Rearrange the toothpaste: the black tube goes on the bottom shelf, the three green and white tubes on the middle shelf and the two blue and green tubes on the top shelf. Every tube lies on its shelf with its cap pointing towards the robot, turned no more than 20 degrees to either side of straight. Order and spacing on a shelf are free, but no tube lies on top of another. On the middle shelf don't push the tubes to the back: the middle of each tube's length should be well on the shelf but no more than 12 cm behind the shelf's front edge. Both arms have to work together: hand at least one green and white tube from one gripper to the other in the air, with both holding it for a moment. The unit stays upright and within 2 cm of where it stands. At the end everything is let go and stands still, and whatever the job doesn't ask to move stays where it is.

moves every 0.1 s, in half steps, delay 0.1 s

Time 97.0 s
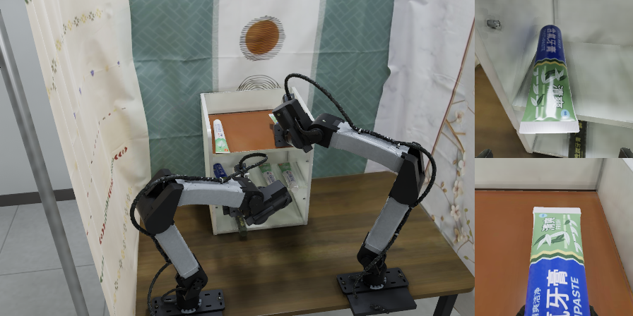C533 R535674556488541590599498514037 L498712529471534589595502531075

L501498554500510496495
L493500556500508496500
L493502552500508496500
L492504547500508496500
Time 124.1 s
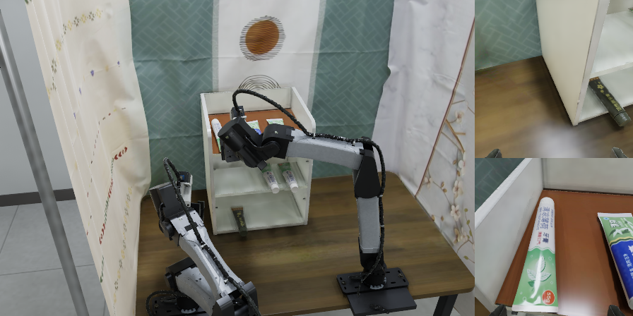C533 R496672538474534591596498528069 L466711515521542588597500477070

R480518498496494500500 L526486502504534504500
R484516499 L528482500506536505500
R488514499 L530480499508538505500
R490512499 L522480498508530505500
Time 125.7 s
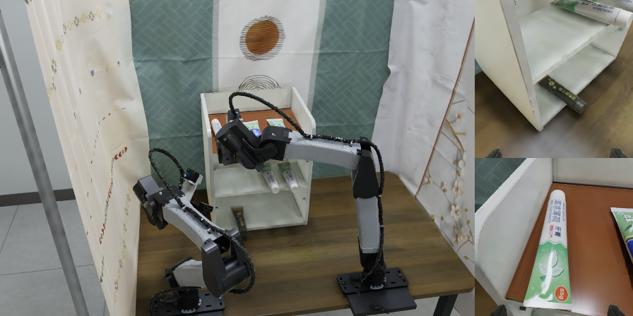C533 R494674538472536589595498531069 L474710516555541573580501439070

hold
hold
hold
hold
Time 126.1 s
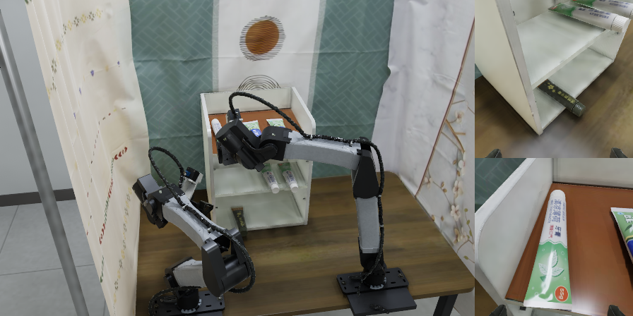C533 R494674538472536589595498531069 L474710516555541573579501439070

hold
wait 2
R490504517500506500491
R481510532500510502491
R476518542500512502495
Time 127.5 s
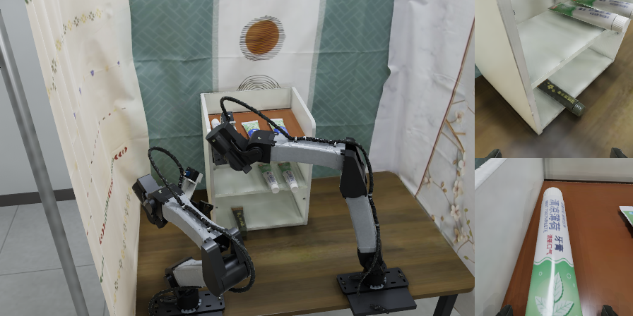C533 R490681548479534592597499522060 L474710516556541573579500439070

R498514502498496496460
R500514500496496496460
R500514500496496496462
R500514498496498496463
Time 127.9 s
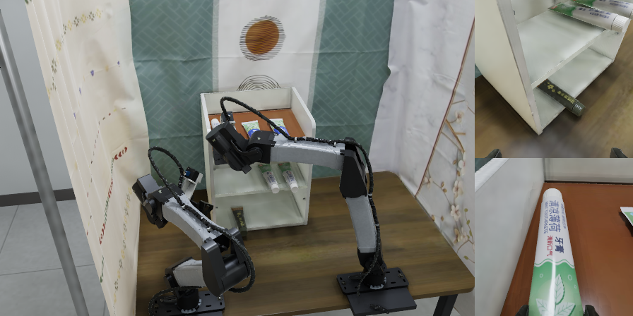C533 R489681548479534592597500523038 L474710516556541573579500439070

R502514498496498496463
R503492494496498496490
R505470488496498496490
R508464483497492494490 L502500500500502502500
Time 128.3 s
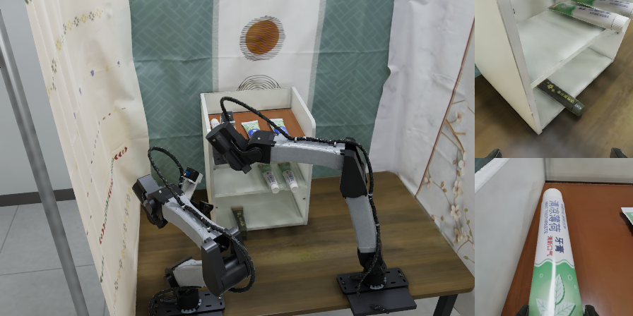C533 R490680548478536591597498524038 L474710516556541572579500439070

R506462476498488498490 L506498499500504502500
R520450460500476502490 L516496497502512502500
R535434443499466506490 L524496496502518502500
R533434447499470508490 L522496496502516500500
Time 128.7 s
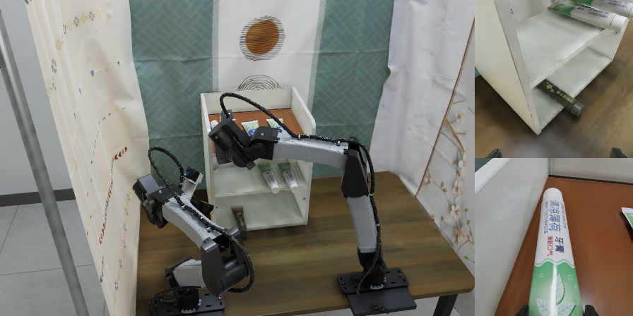C533 R493680545473540588595494532038 L475710515558541571577500437070

R533424443501466514490 L525492494502518502500
R535424441503464516490 L529488493502522502500
R533436449505468514490 L529486494504520502500
R533424447506464521490 L529482494504522502500
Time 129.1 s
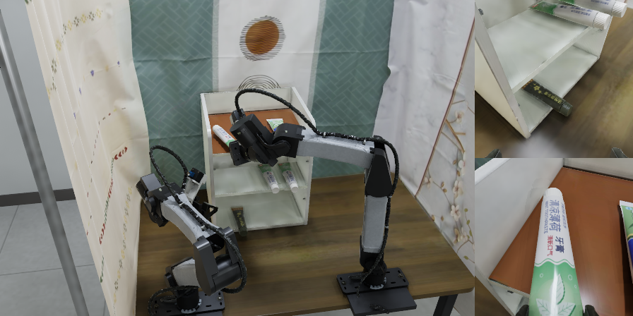C533 R500676536459544580587493548038 L479711515564542564572498430070

R533420447506460525490 L531478495506524503500
R539430441504454524490 L537476493506528503500
R543430442506450525490 L537478491506528501500
R543436442506448527490 L537478489508528501500
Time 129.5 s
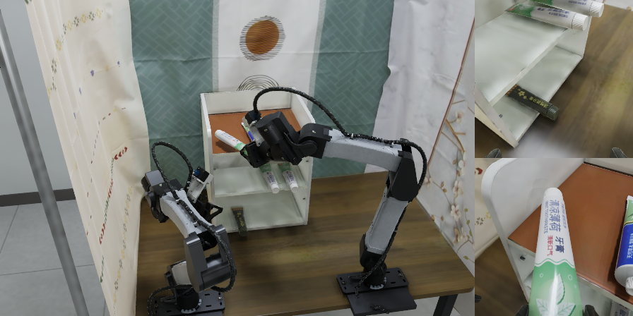C533 R509673527440544567573497568038 L484710514572542555562498421070

R545444446506448527490 L537476491508528501500
R547454444506446527490 L541474490508532499518
R549460442508442525490 L541472490508532499518
R549468440510442527490 L539474489508532499510
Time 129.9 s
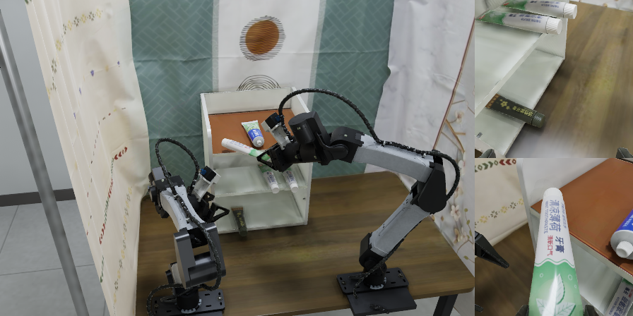C533 R521676521425544549555501583038 L489710513579543544549499413087

R548472438510440527490 L539474487508530499500
R529466444512450525490 L531474491508524497500
R525474448512456525490 L529474491508522497500
R526488452512458523490 L531474491508524497500
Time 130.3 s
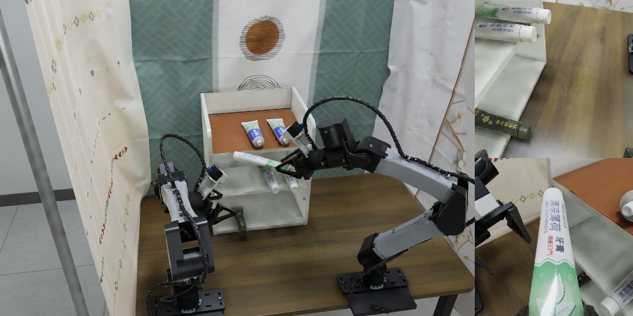C533 R528680515415541534539504592038 L493709512583543536540499409088

R534498461512464521490 L533474489506526497500
R533494465514468521490 L531474489506524497500
R529494462516468522490 L529476489506524497500
R525500462516468520490 L529476489507522495500
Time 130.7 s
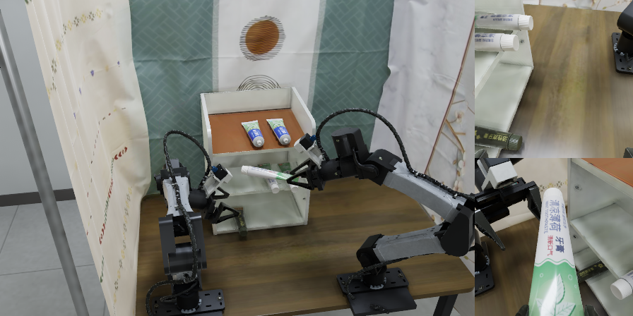C533 R537689512411539524528506596038 L497708511586543527530499405088

R521500462516468520490 L529476489507522495500
R516496457518466520490 L529476489507522495500
R514504459517466518490 L527474488507522495500
R513506461517470516490 L527474488507520495500
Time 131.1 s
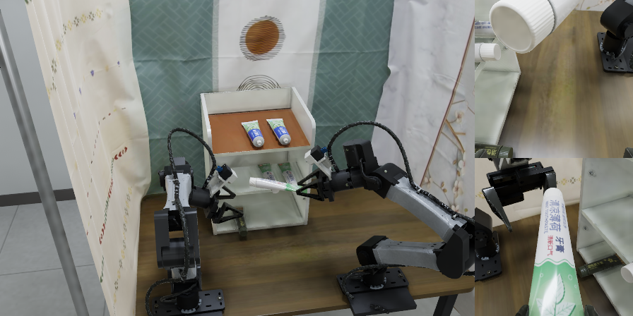C533 R542696509408535516519506598038 L501708509589542518520499402088

R515508465517472516490 L525474486507520495500
R511504469515478513490 L523476486507516495500
R508498477515482511490 L521474488507514495500
R502490476515484511490 L517474489507512495500
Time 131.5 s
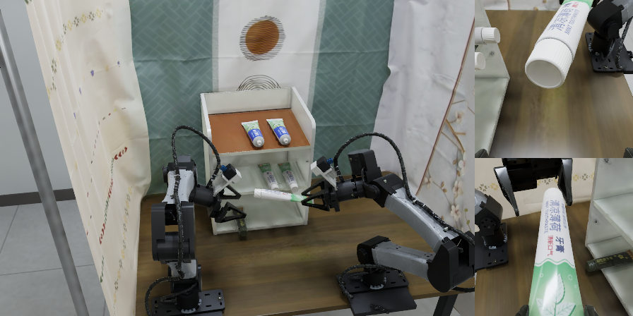C533 R545703507406532510512505599038 L504708508590542511513498401088

R502488480515484511490 L515474491507512495500
R502488482513486511490 L515474493505510494500
R501488484513488511490 L515476489505510494500
R501488484511488509490 L515478489505510494500
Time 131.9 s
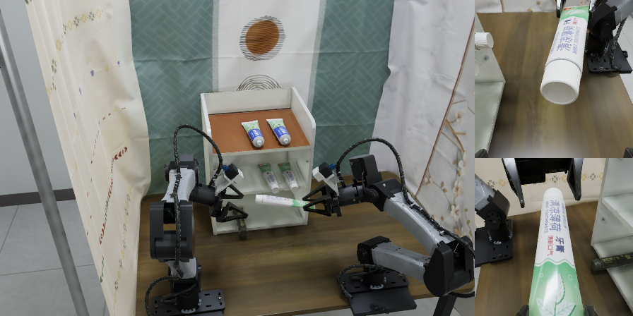C533 R545706506405530506508504600038 L505708508590542508510498401088

R501490484511488509490 L515476489505510494500
R501490486511488509490 L515476489505510494500
R501494486511486509490 L515476489505510494500
R501494486511488509490 L515476489505510494500
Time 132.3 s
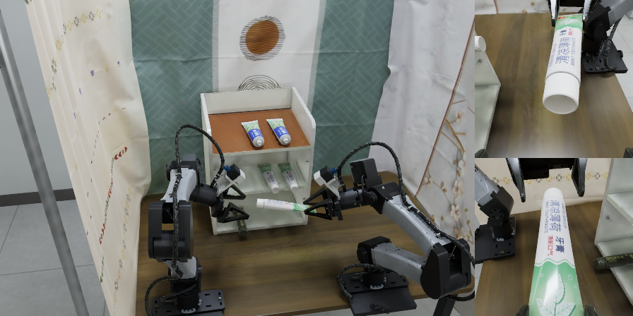C533 R546709505404529504505504600038 L506707506590542506507499400088

R501492486509488509490 L515476491503510494500
R499492486509490509490 L513476491503510494500
R499490488509490509490 L513476491503510494500
R499490488509490507490 L513476487505510494500
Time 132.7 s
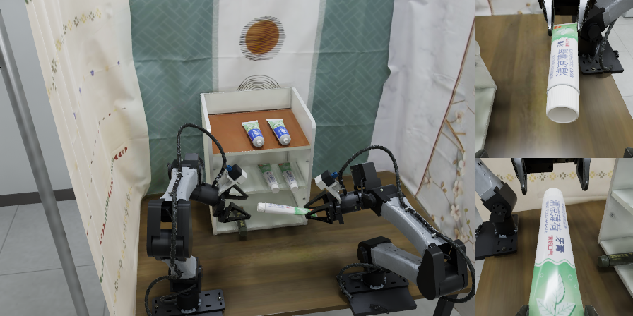C533 R547712504404528502503504600038 L507707506591542503504498400088

R501488490509492509490 L513476487505510494500
R499484490509492507490 L511478489505508494500
R499484492507492507490 L509478491505506494500
R497476492509492507490 L507478493505506494500
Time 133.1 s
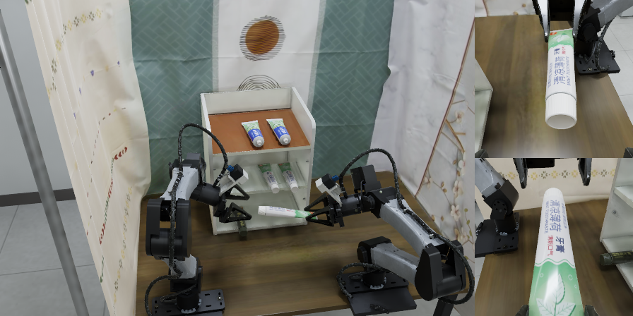C533 R547713504404528501502503600038 L508707505591542502503498400088

R497476492507494507490 L507478493505506494500
R497478492505494507490 L507478493505506494500
R497478494505494507490 L507482495503504494500
R497478494506496505490 L504488496
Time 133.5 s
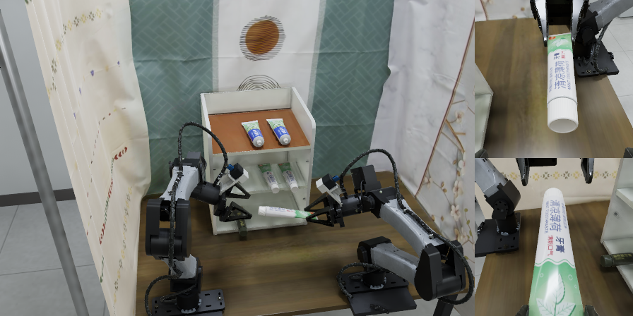C533 R547713503404527500501503600038 L509705505591541501501500400088

R498480496506496505490 L502494496
R498482500508498503490 L500496498
R498484500506498503490
R500490500
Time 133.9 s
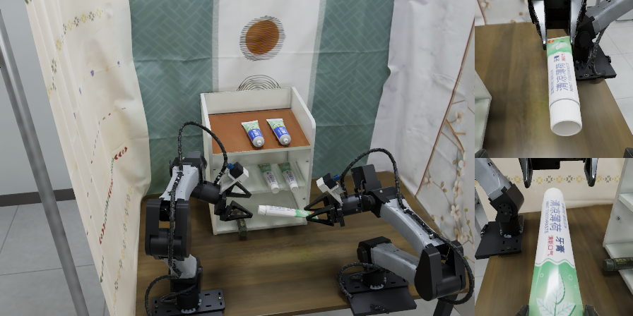C533 R547711503403525499499501600038 L509704504592539500500499400088

R500494500
hold
hold
hold
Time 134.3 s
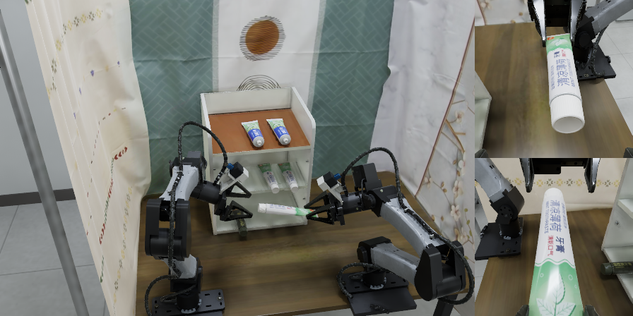C533 R547710503403525499499500600038 L509704504592539500500499400088

hold
R489498511500506500490 L513502507498494502500
R478492518500510500490 L525502512494488503500
R472494518500510500490 L534506505492488503500
R472502520498512500490 L532518503488488505500
R474510520496514498490 L526524506488488505500
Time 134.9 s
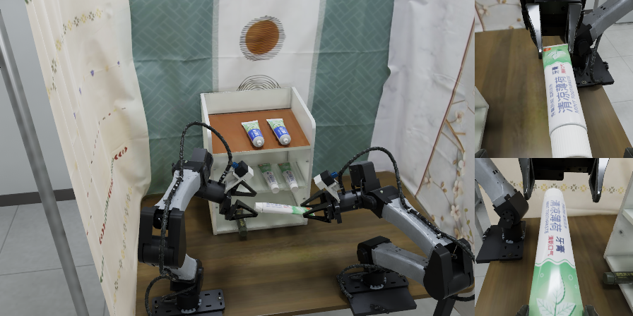C533 R543708502403524496496498600038 L514702501593538499499499400088

R476510518496514498490 L521524508489490507500
R480510516496512498490 L515524511493490505500
R483514515496510498490 L511524509495492506500
R488518517494510497490 L505524512497492506465
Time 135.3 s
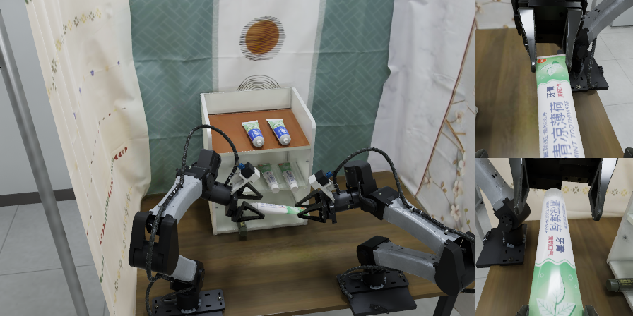C533 R540707501403524496495497600038 L517703500592538498500495400088

R492520517494510497490 L501522514497492506465
R496518520496510498490 L499520514499494506482
R497518516496510498490 L499522514499494506500
R499518516496508496490 L499522514499494506500
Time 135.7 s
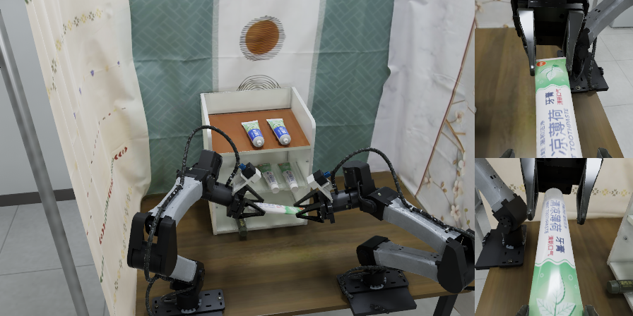C533 R539707501403524496496498600038 L518703500592538498500494400054

R499518514496508496490 L499520512499494506500
R499514512496508498490 L499518510499494506460
R499510508 L499512508500496504460
R499502506 L500506504500498502466
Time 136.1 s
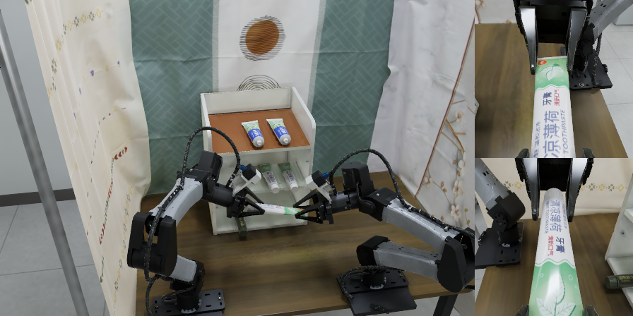C533 R539709502403525498498500600038 L517705501592540500503494400029

R500498504 L500502504500500502472
R500498504 L500502502500500500472
R499498506 L500500502502500500472
R499498506
R499498506
R499498506502502500524
R499498506502502500524
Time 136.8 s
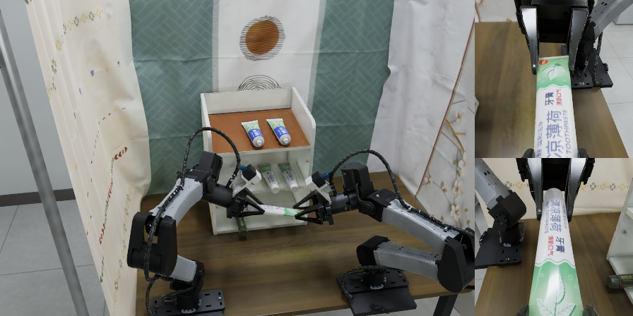C533 R539709502403525498498500600039 L517705501592540500503494400029

R500498504502502500522
hold
R502502496
R503502494
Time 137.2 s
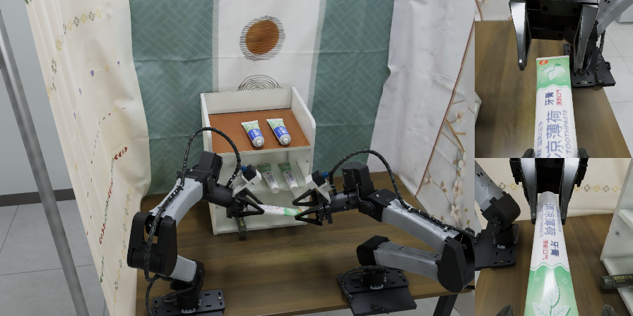C533 R539709504403524501500499600060 L517705502591541501503495400029

R515508487498492498515 L487498493496502500490
R528512478498488498515 L473498490494502499490
R533512487498492498508 L468490493494496499490
R529506491500494500500 L474478498498494500490
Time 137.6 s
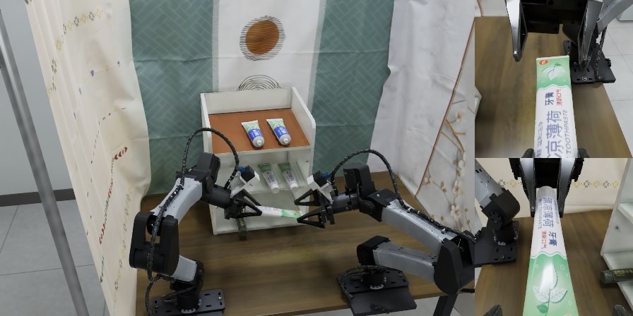C533 R542711505403526501502501600075 L513708502590544502507492401029

R521502492502494500500 L482464502502490498490
R517500491504494500500 L485458509504484498490
R517502493504496500500 L484456527506474501490
R516504495502498498500 L482456545504464504490
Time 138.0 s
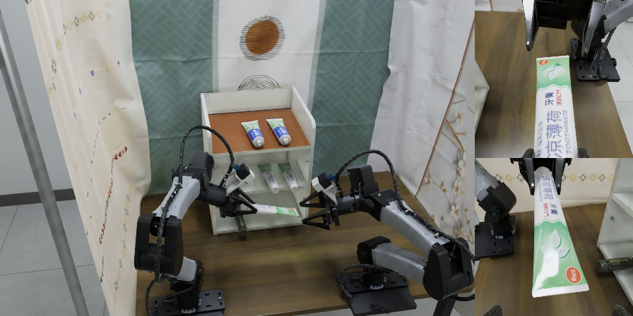C533 R545713505404527503503501600075 L512705503590544508512493401029

R514504497500500498500 L484452567505454507490
R512502497500498498500 L485450583507446507490
R508496497500498498500 L490450589510442505490
R508492497500498498500 L494450594512442503490
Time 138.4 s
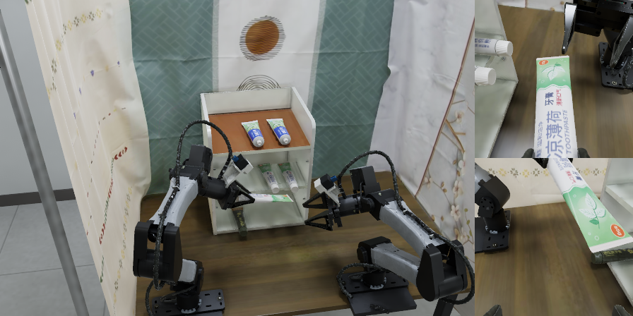C533 R547715507405529506506501600075 L510701512584548527534495406029

R507488495500498498500 L498450594514440501490
R507488495500498496500 L499448598516438499490
R505490494500498496495 L503448597516438497490
R504490496498498496495 L501448599518438496490
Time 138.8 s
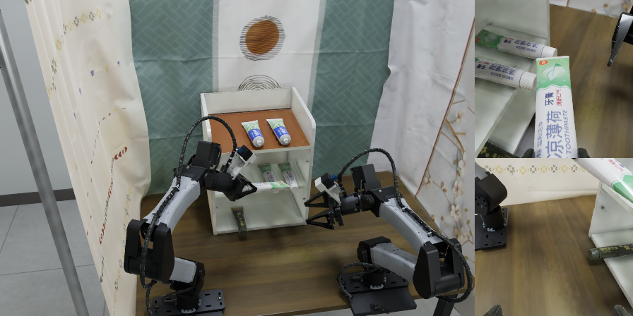C533 R548714507405531506507501600072 L512699523572549549557499418029

R506492499498500496500 L502452595518436496490
R506490501500502496500 L500450590521436494490
R506492499501502494500 L499450580521436492490
R506490499 L495444576523434488490
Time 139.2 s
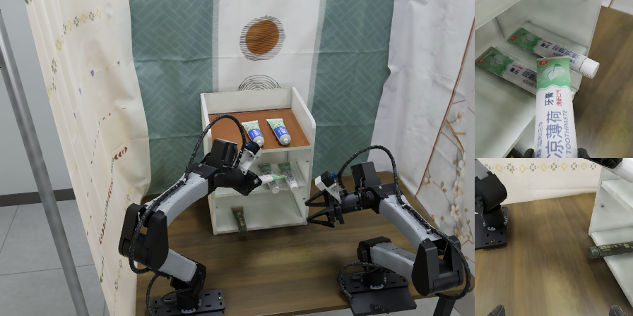C533 R548713508406533507508501600071 L515701533557551565574502433029

R506490501501502494500 L492446564525436488490
R506492501501502494500 L487450555525436486490
R506494501501502494500 L480454544525436486490
R506492501501502494500 L473462538525436486490
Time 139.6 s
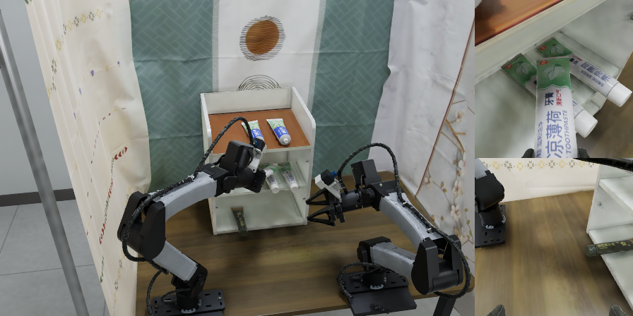C533 R549713508407535508509501600071 L517700537540546579588505452029

R508492503499502494500 L463478529523438486490
R508492503499502494500 L454490524521438486490
R508492503499500494500 L448502519517442487490
R506492499 L450506516517446489490
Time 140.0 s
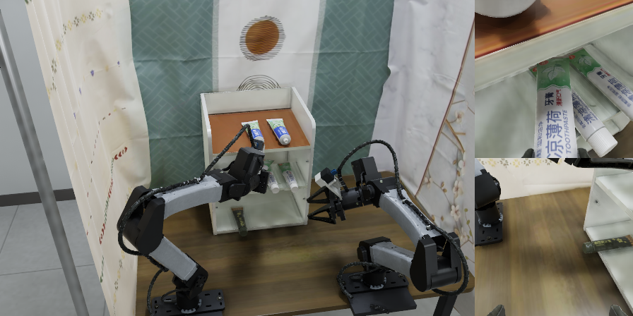C533 R550712509408537509510501599071 L514702538524540588596505471029

R504492498500500496500 L455504512515454491490
R504492496 L461500511515462491490
R504492496 L465494511515466491490
R504492496 L467492509513470491490
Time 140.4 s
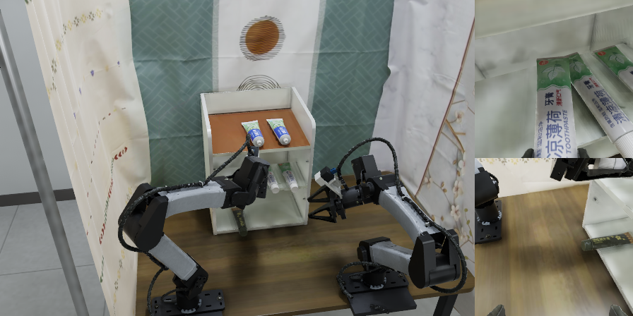C533 R550711509408539509510501599071 L510706539511537592599505486029

R504492496502500498500 L471496509513472493490
R502492496 L471498507511474493490
R502492498 L471500507510476495490
R502492498500500496500 L471500507510476495490
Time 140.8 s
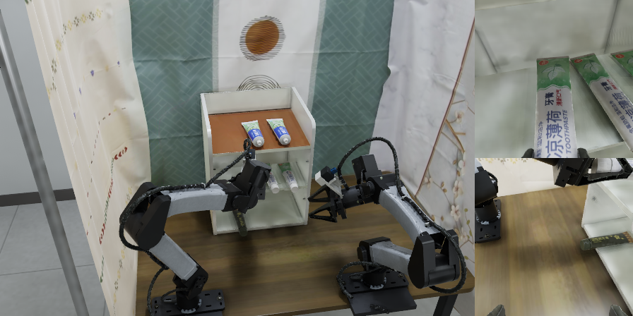C533 R550711509409539510511500599071 L507708539503536593600503495029

R502494498 L471500507510476495490
R502498498 L473500508510476495490
R502500498 L473500506510478497490
L473500506508478497490
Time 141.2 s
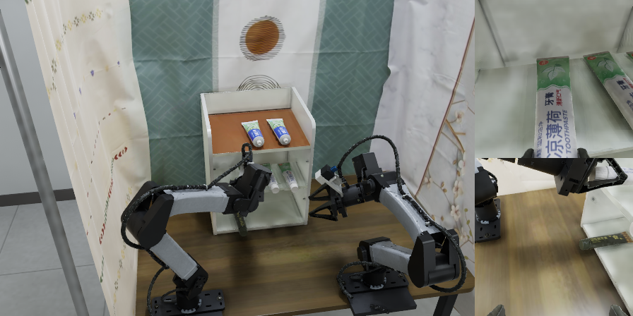C533 R551710509409540510511500599071 L505710540497534594600503502029

L475500506508480497490
R502496502 L477500506508480497490
R502496504 L476502504508482499490
R502496504 L476502504508480499490
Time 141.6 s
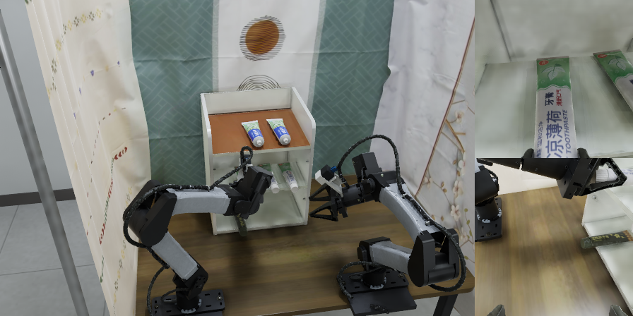C533 R551710509409541510511500599071 L504713540493534594600502506029

R500498500 L478498504508484499490
L482492504508486499490
L482488504508488499490
L484486505508488501490
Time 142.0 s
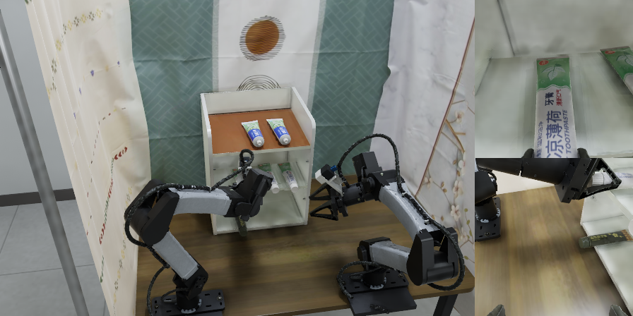C533 R551710510409541510511500599071 L503714540492534594600502508029

L484486505508488501490
L484488503508488501490
L486490503506490501490
L490494503504492500490
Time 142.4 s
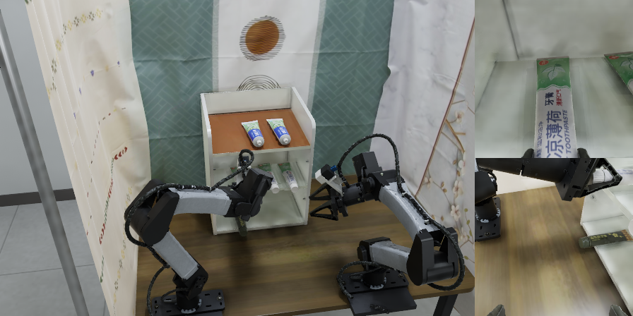C533 R551710510409541510511500599071 L502712541489532594599501511029

L494496501
hold
hold
hold
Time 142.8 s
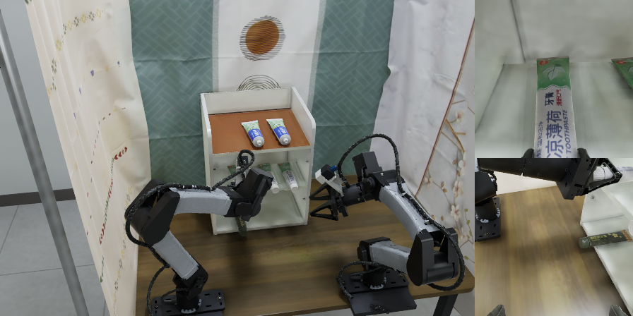C533 R551710509409541510511500599071 L501712541486531594599502514029

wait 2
L503504514496504504490
L506510527493508507490
L506516529493508507490
L506516525493508505490
L511506515498508502490
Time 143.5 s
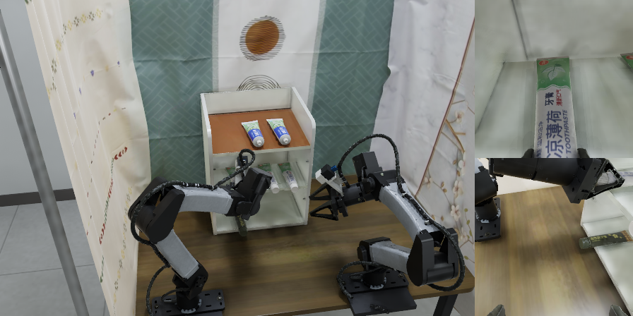C533 R551710509409541510511500599071 L500715544485533593599506514029

L511500509498506500490
L512498505500506500523
L510498505500506500523
L510498503500506500520
